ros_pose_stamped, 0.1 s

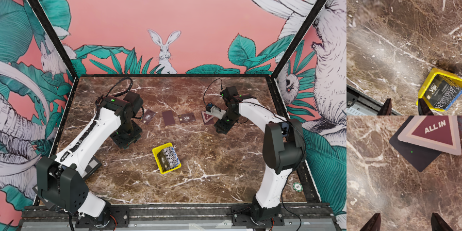R 384 -208 42, 11 11 -99, 78 -63 2, 57. L 245 199 158, -2 1 -100, 68 -73 -1, 30. Camera -93 42 893, 54 -2 -84, -1 -100 1
right_pose: {position: {x: 0.3840, y: -0.2081, z: 0.0418}, orientation: {x: -0.898, y: -0.432, z: -0.076, w: 0.027}}
right_gripper: {position: 0.0565}
left_pose: {position: {x: 0.2453, y: 0.1986, z: 0.1581}, orientation: {x: -0.931, y: -0.366, z: 0.006, w: 0.005}}
left_gripper: {position: 0.0301}

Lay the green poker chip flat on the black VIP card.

right_pose: {position: {x: 0.3698, y: -0.2368, z: 0.0613}, orientation: {x: -0.930, y: -0.341, z: -0.138, w: -0.003}}
right_gripper: {position: 0.0557}
left_gripper: {position: 0.0300}
